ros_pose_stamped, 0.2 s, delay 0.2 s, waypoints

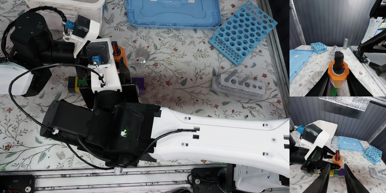R 236 7 240, 95 -5 -30, 1 -98 19, 33. L 282 -3 182, -8 -100 -1, -99 8 9, 36. Camera -1 3 694, 34 -12 -93, -4 -99 11
right_pose: {position: {x: 0.2365, y: 0.0075, z: 0.2396}, orientation: {x: 0.805, y: 0.058, z: 0.585, w: 0.075}}
right_gripper: {position: 0.0334}
left_pose: {position: {x: 0.2817, y: -0.0029, z: 0.1821}, orientation: {x: 0.506, y: -0.498, z: 0.453, w: 0.539}}
left_gripper: {position: 0.0363}

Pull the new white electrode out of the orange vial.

right_pose: {position: {x: 0.2505, y: 0.0077, z: 0.2407}, orientation: {x: 0.801, y: 0.053, z: 0.592, w: 0.076}}
right_gripper: {position: 0.0342}
left_pose: {position: {x: 0.2828, y: -0.0020, z: 0.1813}, orientation: {x: 0.508, y: -0.498, z: 0.453, w: 0.538}}
left_gripper: {position: 0.0000}
